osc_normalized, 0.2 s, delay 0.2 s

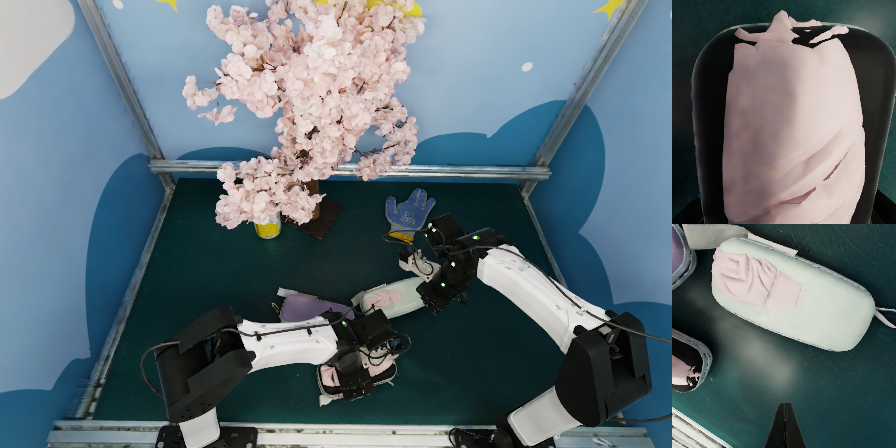R 273 -161 119, 7 16 -98, 66 -75 -7, 0. L 149 1 18, 5 -20 -98, -96 -29 1, 91. Camera -113 63 885, 62 -2 -79, 0 -100 2

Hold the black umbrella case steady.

[-0.081, 0.061, -0.004, 0.027, 0.067, -0.201, 1.00, -0.022, 0.050, -0.001, -0.210, -0.070, -0.001, -1.00]
